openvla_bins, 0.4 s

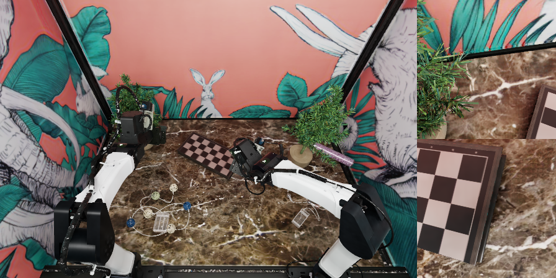R 134 105 862, -2 4 100, 92 40 0, 66. L -205 -45 862, 13 -35 93, 99 13 -8, 84. Camera 880, 0 -64 -77

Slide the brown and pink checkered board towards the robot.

118 127 128 126 127 131 179 148 138 153 97 142 138 243
